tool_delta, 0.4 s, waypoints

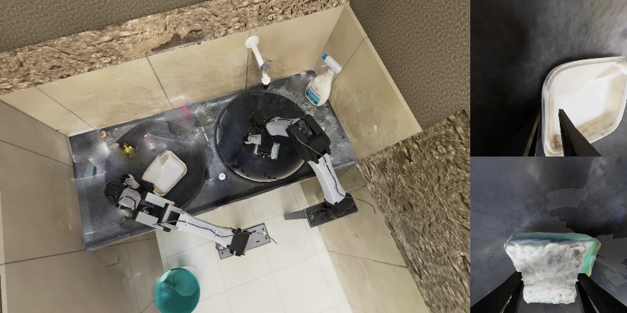R 155 1157 369, 6 100 -8, 26 6 96, 67. L -408 1159 173, 10 91 41, 57 -39 72, 29. Camera 1025, 0 96 27, 100 0 0

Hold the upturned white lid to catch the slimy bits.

R503501490499501499488 L499508498497500500501
